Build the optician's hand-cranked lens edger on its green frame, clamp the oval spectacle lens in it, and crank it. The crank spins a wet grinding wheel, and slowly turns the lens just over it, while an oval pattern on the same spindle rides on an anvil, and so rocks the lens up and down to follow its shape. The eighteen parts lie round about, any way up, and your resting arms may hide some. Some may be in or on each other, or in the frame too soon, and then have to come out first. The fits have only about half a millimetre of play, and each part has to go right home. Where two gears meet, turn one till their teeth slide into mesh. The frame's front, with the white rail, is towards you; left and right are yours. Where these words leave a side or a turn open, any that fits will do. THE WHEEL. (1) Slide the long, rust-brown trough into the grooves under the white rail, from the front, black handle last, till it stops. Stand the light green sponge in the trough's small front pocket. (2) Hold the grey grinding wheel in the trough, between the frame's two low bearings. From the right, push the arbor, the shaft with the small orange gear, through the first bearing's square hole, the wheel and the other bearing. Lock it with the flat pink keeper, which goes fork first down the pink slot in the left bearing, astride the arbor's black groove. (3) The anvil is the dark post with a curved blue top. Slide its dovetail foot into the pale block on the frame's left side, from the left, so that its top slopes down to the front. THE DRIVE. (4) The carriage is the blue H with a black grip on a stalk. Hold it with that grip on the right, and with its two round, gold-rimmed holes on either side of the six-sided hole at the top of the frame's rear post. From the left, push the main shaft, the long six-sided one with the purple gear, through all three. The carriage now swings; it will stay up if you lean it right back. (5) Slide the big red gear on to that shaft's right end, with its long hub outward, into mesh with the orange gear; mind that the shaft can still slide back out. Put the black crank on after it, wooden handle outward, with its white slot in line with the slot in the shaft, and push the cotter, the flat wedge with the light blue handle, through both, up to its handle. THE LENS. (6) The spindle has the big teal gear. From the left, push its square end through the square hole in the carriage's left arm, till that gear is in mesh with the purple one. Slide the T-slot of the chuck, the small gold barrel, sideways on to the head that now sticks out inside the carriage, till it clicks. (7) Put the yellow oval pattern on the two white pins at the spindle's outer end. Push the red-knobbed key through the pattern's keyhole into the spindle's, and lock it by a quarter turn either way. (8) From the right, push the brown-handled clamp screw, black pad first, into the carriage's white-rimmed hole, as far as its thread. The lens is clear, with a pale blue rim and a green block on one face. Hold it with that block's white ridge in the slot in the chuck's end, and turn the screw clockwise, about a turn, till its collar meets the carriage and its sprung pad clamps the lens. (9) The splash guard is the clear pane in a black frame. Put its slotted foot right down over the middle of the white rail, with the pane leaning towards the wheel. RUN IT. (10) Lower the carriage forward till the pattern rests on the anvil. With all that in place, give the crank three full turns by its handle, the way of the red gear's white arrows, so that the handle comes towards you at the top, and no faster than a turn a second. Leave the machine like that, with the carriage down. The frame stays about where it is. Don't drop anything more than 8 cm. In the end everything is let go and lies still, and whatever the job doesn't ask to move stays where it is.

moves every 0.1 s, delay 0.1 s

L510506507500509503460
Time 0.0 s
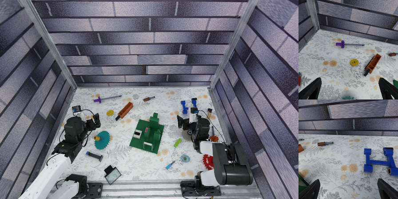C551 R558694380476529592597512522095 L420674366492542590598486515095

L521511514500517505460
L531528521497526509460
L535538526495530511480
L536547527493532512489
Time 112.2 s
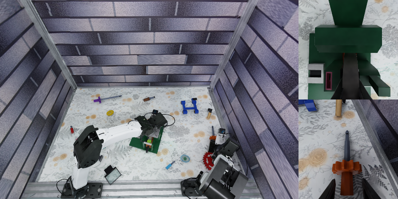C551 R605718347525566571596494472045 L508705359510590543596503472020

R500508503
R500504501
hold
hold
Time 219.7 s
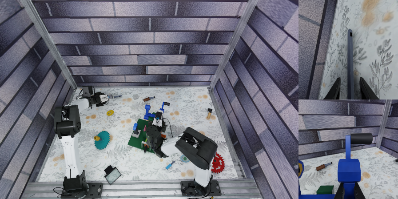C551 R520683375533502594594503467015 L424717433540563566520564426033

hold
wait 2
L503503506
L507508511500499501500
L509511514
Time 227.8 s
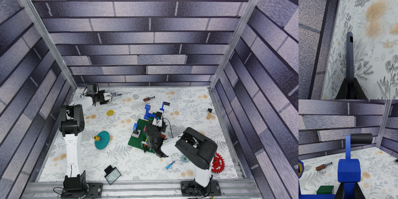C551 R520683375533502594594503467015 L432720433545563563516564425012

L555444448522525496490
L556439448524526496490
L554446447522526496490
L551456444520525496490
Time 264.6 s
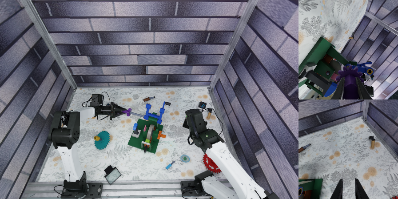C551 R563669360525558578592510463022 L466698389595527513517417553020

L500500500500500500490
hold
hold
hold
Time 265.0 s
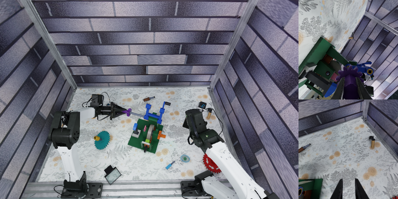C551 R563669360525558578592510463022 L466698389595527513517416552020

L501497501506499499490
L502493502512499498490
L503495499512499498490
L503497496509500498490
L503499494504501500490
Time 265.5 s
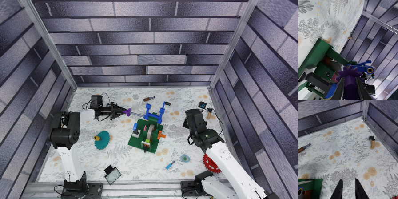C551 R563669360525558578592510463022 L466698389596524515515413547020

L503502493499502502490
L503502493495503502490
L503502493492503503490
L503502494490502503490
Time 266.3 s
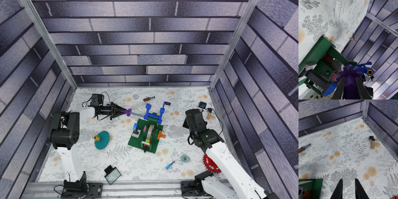C551 R563669360525558578592510463022 L467697389595530513518419556020

L505497500503500500490
L504498499506501498490
L504499498507502498490
L503499498506502498490
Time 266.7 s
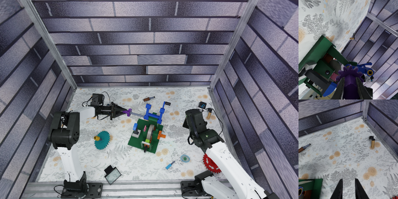C551 R563669360525558578592510463022 L467697389595529513518418555020

L502499498504501499490
L502499498503501499490
L502499497
L500500500500500500490
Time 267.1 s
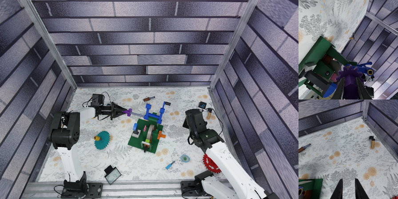C551 R563669360525558578592510463022 L467697389595528513518417553020

hold
hold
hold
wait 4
L502499500500500500490
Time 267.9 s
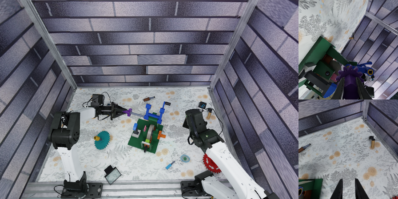C551 R563669360525558578592510463022 L467697389595528513518417553020

L503499500
L505499500501499500490
L506499499
L507499499
L507499498503499500490
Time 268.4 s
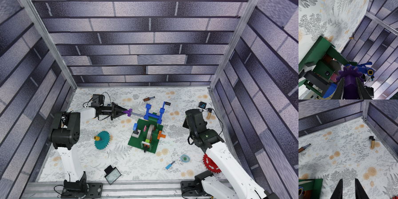C551 R563669360525558578592510463022 L468698389595528513517417554020

L500500500500500500490
hold
hold
hold
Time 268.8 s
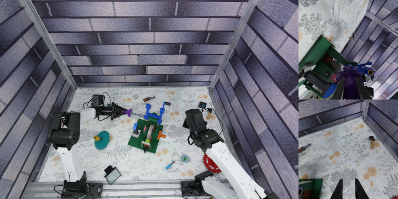C551 R563669360525558578592510463022 L468698388595528513517418554020

hold
L501496502507500498490
L503493503513500497490
L504495500514500497490
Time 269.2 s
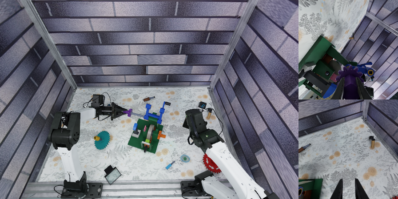C551 R563669360525558578592510463022 L468698389595527513517416552020

L504496497513501497490
L503498496508501499490
L503500495504502500490
L503502494498502501490
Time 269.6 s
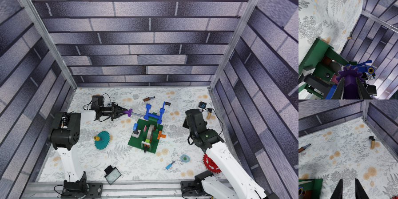C551 R563669360525558578592510463022 L468697389596525515515413546020

L503503493493503502490
L503503494490502502490
L503504494489501502490
L504503495490500502490
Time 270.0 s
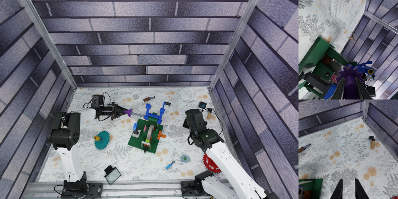C551 R563669360525558578592510463022 L468697388595528513517416552020

L504502496491500502490
L504499498496500501490
L505496500502500500490
L505497499505501498490
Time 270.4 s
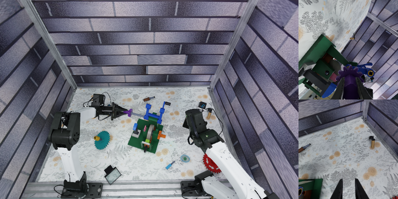C551 R563669360525558578592510463022 L468698388595530512518419556020

L504499498507502497490
L503499498507502498490
L503499498505501498490
L503499497503501498490
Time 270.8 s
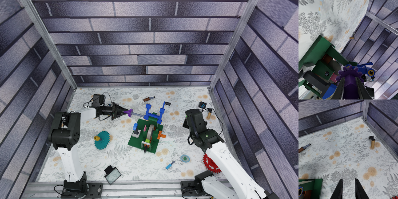C551 R563669360525558578592510463022 L469697388595529513518417553020

L503499497503501498490
L500500500500500500490
hold
hold
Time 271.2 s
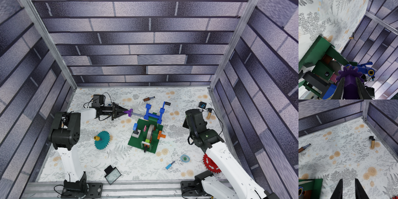C551 R563669360525558578592510463022 L469697388595528513518417553020

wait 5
L501499500501500500490
L502499500502500499490
L503499500
L504499499503500499490
L504499499
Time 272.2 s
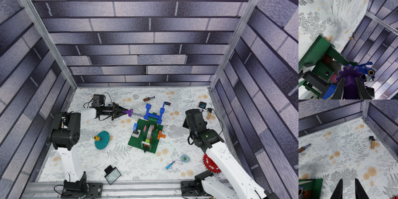C551 R563669360525558578592510463022 L469697388595528513518417553020

L505500498
L506499498
L500500500500500500490
hold
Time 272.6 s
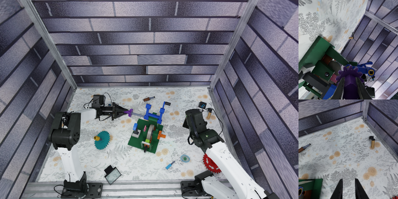C551 R563669360525558578592510463022 L469697388595528513517416552020

hold
hold
L502500500
L503499499
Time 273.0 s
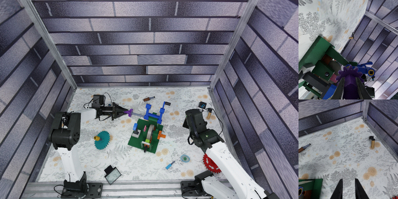C551 R563669360525558578592510463022 L469697388595528513517416552020

L504499499
L505499499
L506499498
L507499497
L508499497
L509499496
L510499496
L511499495
L512499495501501500490
L513499495
L500500500500500500490
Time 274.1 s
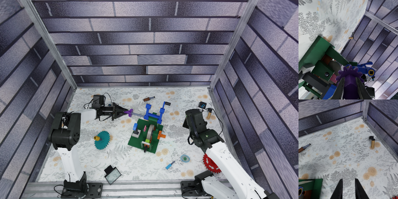C551 R563669360525558578592510463022 L469697388595528513517416552020

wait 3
L502497500505500498490
L504493501511500497490
L505496497511500497490
L505498494509501497490
L504501493503502499490
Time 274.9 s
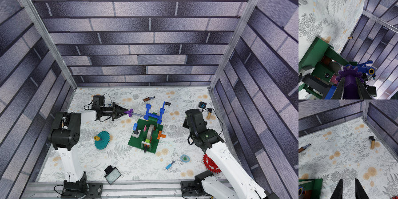C551 R563669360525558578592510463022 L470697388596525515515413546020

L504503491498503501490
L504503492493503502490
L505503492491503502490
L505503493489502502490
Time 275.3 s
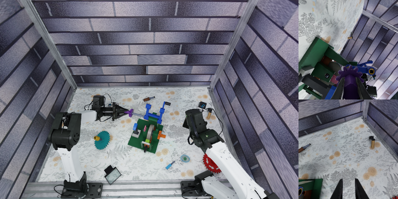C551 R563669360525558578592510463022 L470697388595527514517415549020

L505504493488502501490
L505503494489501501490
L505501496491500501490
L505499497497500500490
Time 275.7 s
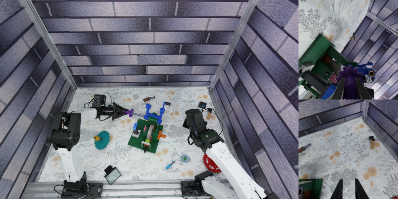C551 R563669360525558578592510463022 L470698388595530513518419556020

L506496499503501499490
L505498498505501498490
L505499496506502497490
L504499496505502497490
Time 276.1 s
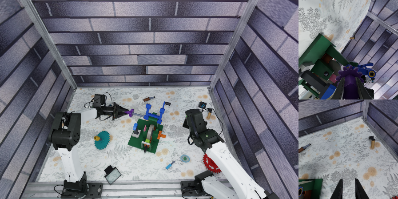C551 R563669360525558578592510463022 L471697388595529513518418554020

L504499496503502498490
L504499496502501498490
L505499496502501498490
L500500500500500500490
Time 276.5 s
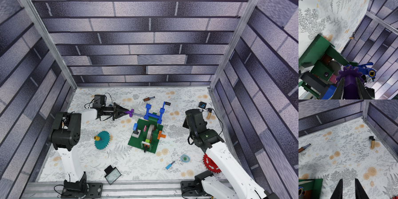C551 R563669360525558578592510463022 L471697388595528513517417553020

hold
hold
hold
hold
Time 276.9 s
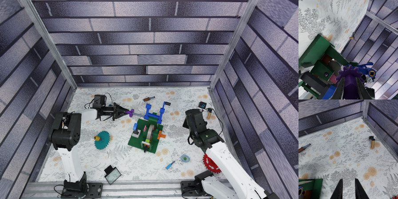C551 R563669360525558578592510463022 L471697388595529513518417553020

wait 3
L502499500501500499490
L504499499
L505498499502500499490
L505498498
L506498498503501499490
L507498497503501498490
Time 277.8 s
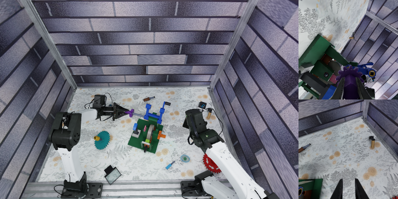C551 R563669360525558578592510463022 L471697388595528513518417553020

L509498497503500499490
L511498496
L513499496
L515498495
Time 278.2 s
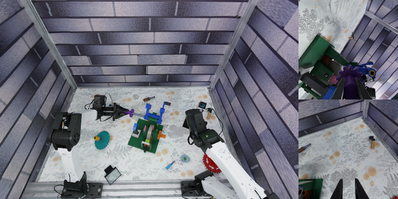C551 R563669360525558578592510463022 L471697388595527514517416551020

L500500500
L500500500
hold
hold
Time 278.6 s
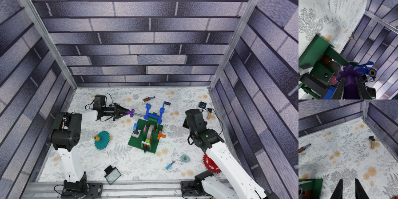C551 R563669360525558578592510463022 L472697387595527514517416551020

L500503496494500501490
L501505493489499503490
L503503493489500504490
L505500495492501504490
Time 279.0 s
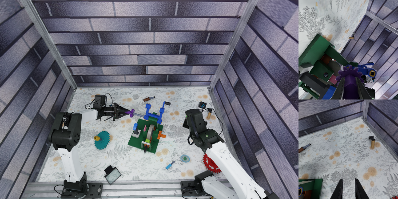C551 R563669360525558578592510463022 L472698387595529513518419555020

L505498496495502502490
L506497496499503500490
L505496499505503497490
L505493502511503495490
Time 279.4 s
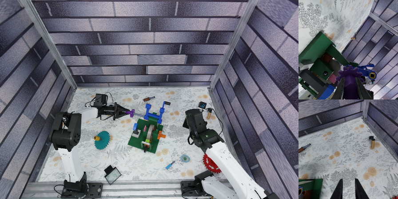C551 R563669360525558578592510463022 L472697387594532511520421558020

L505494503514502493490
L504494503515501492490
L503496500513501493490
L502497498511500494490
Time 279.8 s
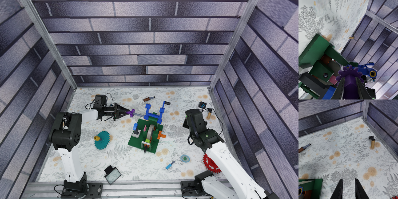C551 R563669360525558578592510463022 L472697387595527514517415550020

L502500496505500497490
L502502494499500499490
L501505492494500501490
L502505492494500501490
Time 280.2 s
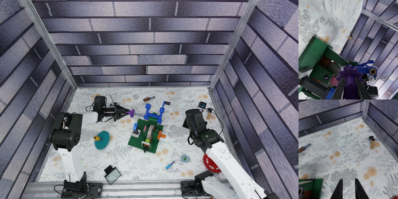C551 R563669360525558578592510463022 L472697387596525515515413546020

L503502494494501501490
L504500497494501502490
L504500497494501501490
L504500497496501501490
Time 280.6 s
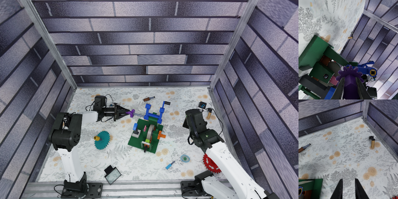C551 R563669360525558578592510463022 L472697387595527514516415550020

L504500497
L504500497
L500500500500500500490
hold
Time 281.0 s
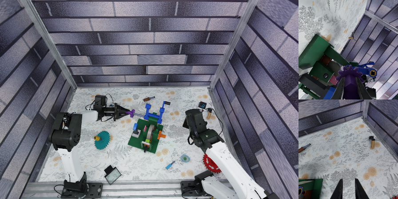C551 R563669360525558578592510463022 L472697387595527514517416551020

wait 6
L503500500
L506499499
L506499499
L509499498
L510499498
L511499497
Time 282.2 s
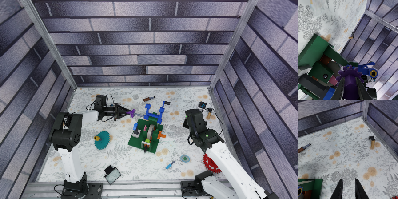C551 R563669360525558578592510463022 L473697387595528514517416551020

L512499496
L500500500
L500500500
hold
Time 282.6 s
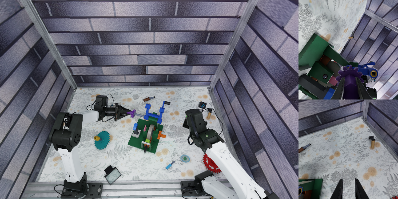C551 R563669360525558578592510463022 L474697387595527514517415551020

hold
L500503496494500501490
L501506492488499503490
L503503493488500504490
L504500494490501504490
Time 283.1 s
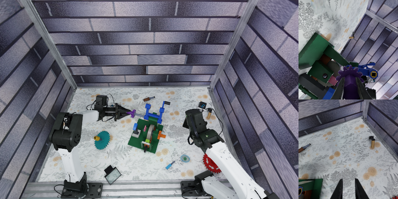C551 R563669360525558578592510463022 L474698387595529513518418555020

L505499496495502502490
L505497497499503500490
L503495500505503497490
L503493502510503495490
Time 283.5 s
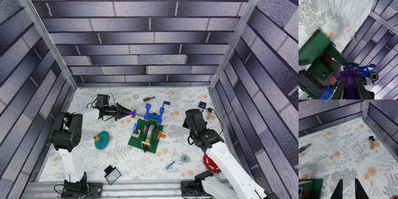C551 R563669360525558578592510463022 L475697386594532511520421558020

L503493503513503493490
L503493503515502492490
L502496501513501492490
L501498498512500493490
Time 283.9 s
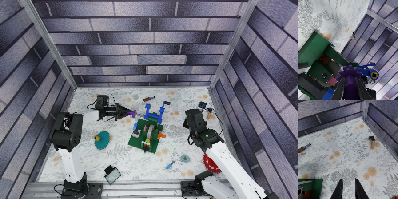C551 R563669360525558578592510463022 L475697386595528514517416551020

L501500496506500496490
L501502495500500499490
L501505493495501501490
L501505493495501501490
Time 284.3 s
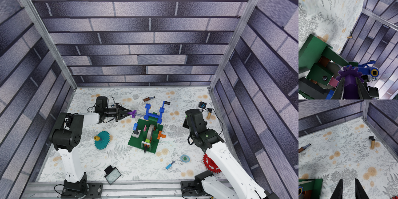C551 R563669360525558578592510463022 L475697386596525515515413546020

L502502495494501501490
L503499497493502502490
L503499497494502502490
L503500497496502501490
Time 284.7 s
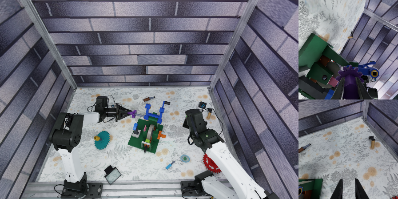C551 R563669360525558578592510463022 L475697386595527514517415550020

L503500496
L503500496
L500500500500500500490
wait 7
L503499500
L506499499
L506499499
L508499498
